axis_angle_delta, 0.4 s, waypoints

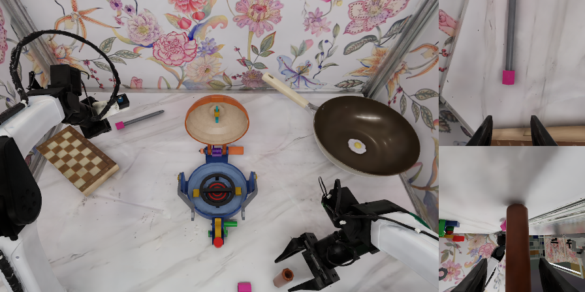R 110 -151 73, -28 74 -62, -94 -35 0, 58. L 522 346 91, 50 -8 -86, -78 -48 -41, 43. Camera 8 8 696, 58 -1 -81, 0 -100 1

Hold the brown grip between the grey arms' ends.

right position: -0.3 0.4 0.1; rotation: 0.90 -0.05 0.43 1.1; gripper: 5.0
left position: 2.2 -0.5 -1.5; rotation: -0.11 -0.21 -0.97 3.1; gripper: 4.4
